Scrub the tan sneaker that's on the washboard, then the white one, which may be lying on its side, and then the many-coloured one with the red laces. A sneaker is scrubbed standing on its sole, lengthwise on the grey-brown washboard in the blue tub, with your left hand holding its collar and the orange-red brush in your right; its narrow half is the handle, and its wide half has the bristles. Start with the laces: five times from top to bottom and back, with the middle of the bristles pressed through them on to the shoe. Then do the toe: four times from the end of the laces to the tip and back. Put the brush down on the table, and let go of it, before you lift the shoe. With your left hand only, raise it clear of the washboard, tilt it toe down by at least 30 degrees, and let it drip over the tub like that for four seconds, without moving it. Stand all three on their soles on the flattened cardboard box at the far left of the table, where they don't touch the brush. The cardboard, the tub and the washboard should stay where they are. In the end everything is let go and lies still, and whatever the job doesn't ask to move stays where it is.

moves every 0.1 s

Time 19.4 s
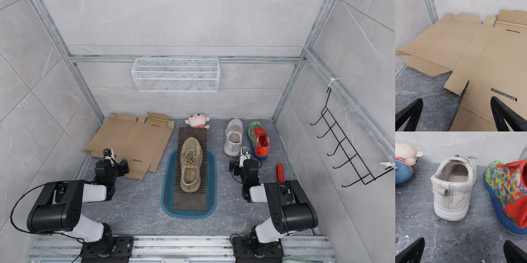C551 R556707373503540592600496499094 L394709374477549584597503525094

R500498498498500500500 L500498496497500500500
R500497496496500500500 L500495492493499500500
R501491496496500500500 L504480491495499500500
R502483498 L507464494
R505477498 L514459495502498501500
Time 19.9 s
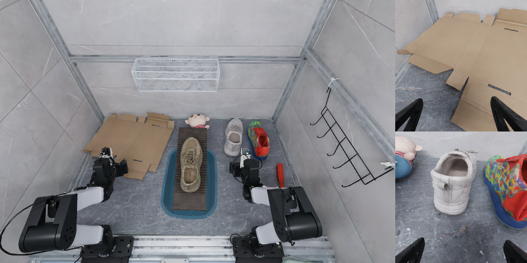C551 R556706371503545589600495499094 L396703371477552582597504525094

R507475498499500501500 L521462493503498501500
R512476496499500501494 L527474488502498500500
R515479495499500501494 L528478486502497500500
R516486492499500501492 L529478486503497501500
R516491490498500502495 L529477486504497501500
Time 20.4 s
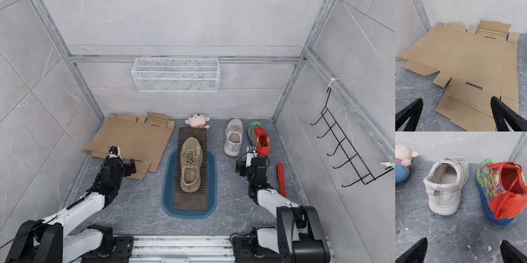C551 R562700368504546589600496497086 L410694366481549585598504520094

R517494489498500502493 L527476487505496501500
R517497488498500502495 L527475487506496500500
R517501487497500501493 L527474488506496500500
R516505485497499501495 L527473487506496500500
R516508484496499501494 L527472488506496500500
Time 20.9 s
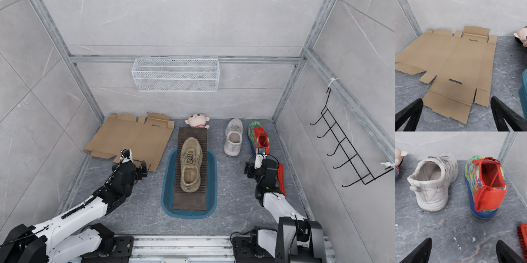C551 R571699363507548588600498493076 L426688361485545588599503515094

R516508483496499502500 L528472487506496500500
R515506485496499502493 L528474487506496499500
R515506485497499502495 L528477486506496499500
R514507484497499501493 L528481486505495500500
R514507484497498501500 L529483486505496500500
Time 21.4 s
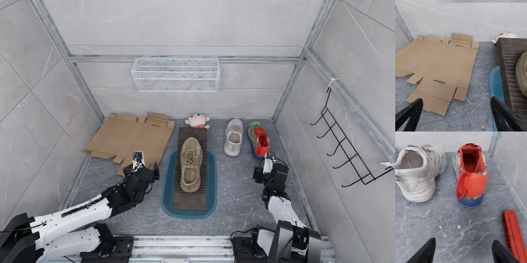C551 R579701358510551585599500489068 L441681355490540591599501511094

R514506484497498501493 L530484486506496500500
R514505485497498502500 L530485486506496500500
R514506485497498502494 L531487486506497500500
R513506485497498502500 L531488486506497500500
R513506486497498502493 L531488486506497501500
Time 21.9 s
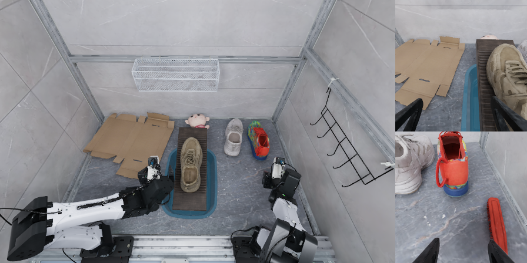C551 R589704351512555582599501485057 L459678349494536593600500506094

R513505487497498502495 L531489485506498501500
R514505487497498502493 L532489485506498501500
R515505488497498501500 L531489485506498501500
R517502490498499501494 L532489486506499502500
R518499492499499501500 L531490486506499502500
